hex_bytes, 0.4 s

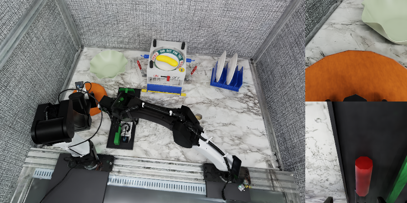R -97 806 382, 6 96 29, -99 4 10, 45. L -337 800 521, -17 43 89, 98 0 19, 49. Camera 871, 1 86 51, 100 -1 0

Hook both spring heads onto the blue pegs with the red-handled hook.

82280D8DE80A79783A8839D584269174284E82B778
